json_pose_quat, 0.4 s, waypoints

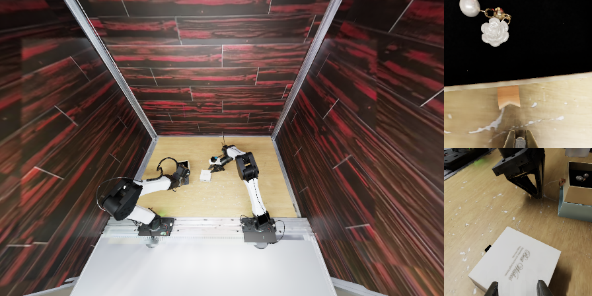R 340 -4 72, -40 83 -39, 90 44 -1, 33. L 291 196 20, 50 5 -86, 10 -99 0, 10. Camera -110 -93 893, 63 1 -78, 0 -100 -1
{"right": {"position": [0.340, -0.004, 0.072], "rotation": [0.469, -0.446, -0.705, -0.289], "gripper": 0.033}, "left": {"position": [0.291, 0.196, 0.020], "rotation": [0.015, -0.964, -0.048, -0.261], "gripper": 0.010}}

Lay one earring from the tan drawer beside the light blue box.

{"right": {"gripper": 0.032}, "left": {"position": [0.292, 0.197, 0.012], "rotation": [0.017, -0.961, -0.057, -0.270], "gripper": 0.008}}
